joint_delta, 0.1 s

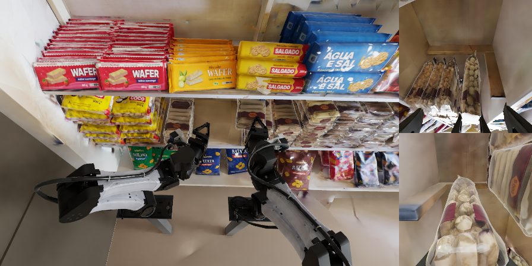R joints 22 34 13 20 29 91, 283 -202 237, 99 -12 -1, -1 0 -100, 51. L joints -63 59 20 34 -38 -91, 236 -5 229, 91 -42 -6, 4 -4 100, 88. Camera -173 23 852, 55 0 -84, 2 -100 2

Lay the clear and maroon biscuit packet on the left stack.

R608583515556599504493 L500500500500500500499
